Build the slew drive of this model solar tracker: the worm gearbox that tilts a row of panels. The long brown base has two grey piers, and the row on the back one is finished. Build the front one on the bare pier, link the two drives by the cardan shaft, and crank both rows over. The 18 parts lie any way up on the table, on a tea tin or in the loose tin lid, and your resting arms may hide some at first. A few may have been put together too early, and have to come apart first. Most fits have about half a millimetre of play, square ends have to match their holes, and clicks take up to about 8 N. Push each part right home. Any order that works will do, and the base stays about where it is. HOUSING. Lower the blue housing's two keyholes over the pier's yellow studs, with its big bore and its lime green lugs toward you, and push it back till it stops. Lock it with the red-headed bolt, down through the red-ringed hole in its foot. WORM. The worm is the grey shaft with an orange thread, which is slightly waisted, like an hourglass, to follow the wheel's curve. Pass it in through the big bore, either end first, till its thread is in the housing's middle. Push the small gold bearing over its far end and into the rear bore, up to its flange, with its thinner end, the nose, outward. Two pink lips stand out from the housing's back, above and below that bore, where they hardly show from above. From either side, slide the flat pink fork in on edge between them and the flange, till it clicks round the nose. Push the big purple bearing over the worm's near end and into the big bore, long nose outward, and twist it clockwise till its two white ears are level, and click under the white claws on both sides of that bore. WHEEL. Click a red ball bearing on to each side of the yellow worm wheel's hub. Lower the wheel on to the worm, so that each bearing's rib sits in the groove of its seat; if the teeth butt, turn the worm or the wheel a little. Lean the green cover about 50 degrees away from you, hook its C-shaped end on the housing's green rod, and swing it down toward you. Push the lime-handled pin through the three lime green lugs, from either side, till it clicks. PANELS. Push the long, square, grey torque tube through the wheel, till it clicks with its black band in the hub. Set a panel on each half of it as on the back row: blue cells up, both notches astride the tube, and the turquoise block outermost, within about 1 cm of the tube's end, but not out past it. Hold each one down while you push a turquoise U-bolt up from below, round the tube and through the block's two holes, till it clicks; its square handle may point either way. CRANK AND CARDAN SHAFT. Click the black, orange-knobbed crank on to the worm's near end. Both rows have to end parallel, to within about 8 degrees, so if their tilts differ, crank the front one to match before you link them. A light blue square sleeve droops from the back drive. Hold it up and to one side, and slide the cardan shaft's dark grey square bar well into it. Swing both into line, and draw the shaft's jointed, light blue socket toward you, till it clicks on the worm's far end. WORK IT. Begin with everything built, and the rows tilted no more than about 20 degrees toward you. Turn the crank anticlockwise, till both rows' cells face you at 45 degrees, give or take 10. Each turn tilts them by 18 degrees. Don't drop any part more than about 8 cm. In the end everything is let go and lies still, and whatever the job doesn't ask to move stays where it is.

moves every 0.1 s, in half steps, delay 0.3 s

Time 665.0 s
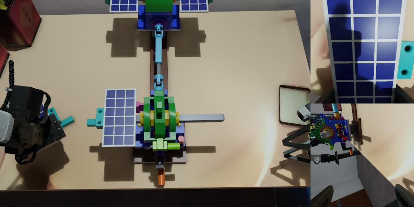C566 R583688303407536498536593494094 L428698313491596526586494551078

L500504500
hold
hold
L500502502
L500504502
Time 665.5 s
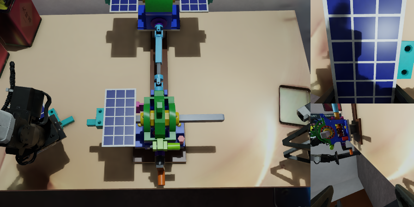C566 R583688303407536498536593494094 L428698313491596525586494551078

L500506502
L500508502
L500510502
L500512502
L500510502
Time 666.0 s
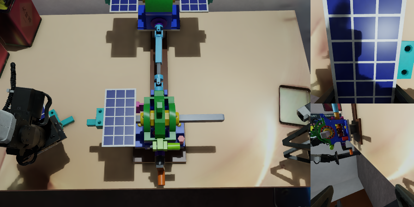C566 R583688303407536498536593494094 L428699312491596525586495551078

L500506502
hold
hold
hold
hold
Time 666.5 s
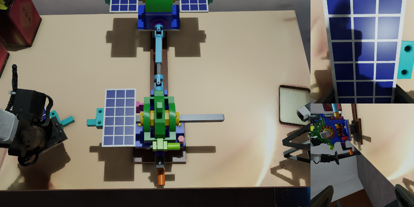C566 R583688303407536498536593494094 L428701313491596525586495551078

hold
L500504500
L500506500
L500508498
L500508498
L499508496500500502490
L500510492498502502490
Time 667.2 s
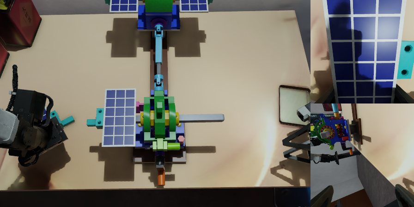C566 R583688303407536498536593494094 L428702313491596525586495551078

L498510489
L497512485494502501490
L498512481491502502490
L498514481491502502490
L499514479489502502490
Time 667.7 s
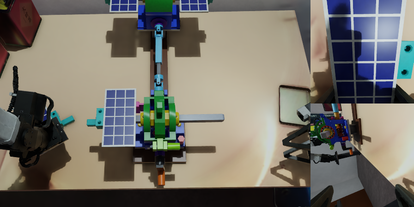C566 R583688303407536498536593494094 L428703313491596527586494551078

L499514479489502502490
L499516479489502502490
L498516481491502502490
L498518483491500502490
L499518485491500502490
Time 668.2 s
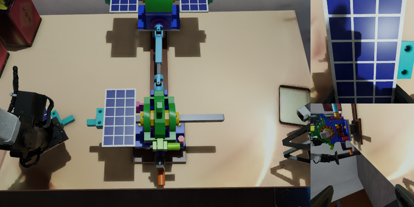C566 R583688303407536498536593494094 L428703313491596527586493551078

L499518485491500502490
L499516485491502502490
L497510493
L499506496
L499506496496502501490
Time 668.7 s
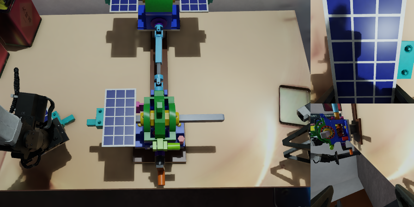C566 R583688303407536498536593494094 L428705313491596527586493551078

L498504498
L500504498
L498504498
L498504498
L498502498
L498502498
L500498500
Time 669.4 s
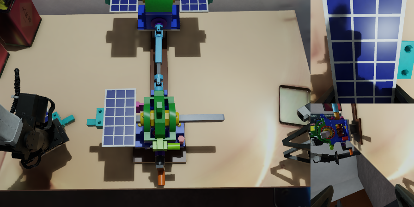C566 R583688303407536498536593494094 L428705313491596527586493551078

hold
hold
hold
hold
hold
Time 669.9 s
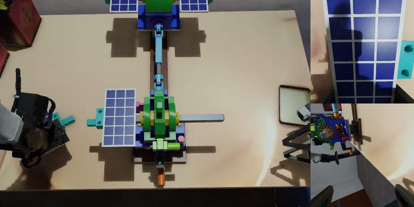C566 R583688303407536498536593494094 L428706313491596526586494551078

L500486500
L500474500
L500450502
L501430506
L510414527506500499490
L519410541
L533402555502504500490
L544394559500506500490
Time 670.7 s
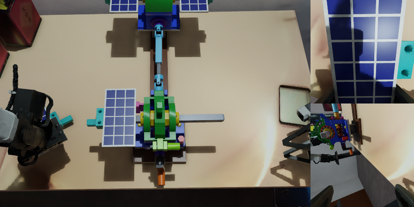C566 R583688303407536498536593494094 L428700312491597524586496551078

L552384551
L552378541498504502490
L555376527498504502490
L557374521498504502490
L564378515500504502490
